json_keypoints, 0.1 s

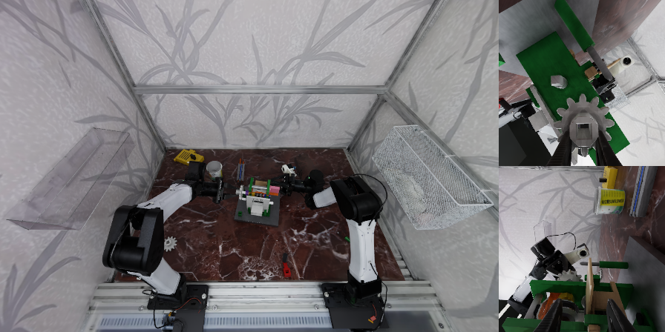R 416 -55 114, 14 99 1, 4 1 -100, 43. L 344 109 157, 14 -91 -40, 83 -12 55, 23. Camera -51 61 800, 64 -1 -77, -1 -100 0
{"right": {"points": [398.5, -173.9, 112.8, 414.3, -55.3, 146.0, 416.8, -54.9, 82.5]}, "left": {"points": [327.0, 217.9, 204.6, 361.4, 106.7, 168.2, 325.9, 111.7, 144.8]}}

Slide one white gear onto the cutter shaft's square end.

{"right": {"points": [398.6, -173.9, 112.9, 414.3, -55.3, 146.1, 416.8, -54.9, 82.4]}, "left": {"points": [327.8, 214.4, 205.7, 357.5, 104.3, 165.3, 331.0, 108.4, 147.3]}}
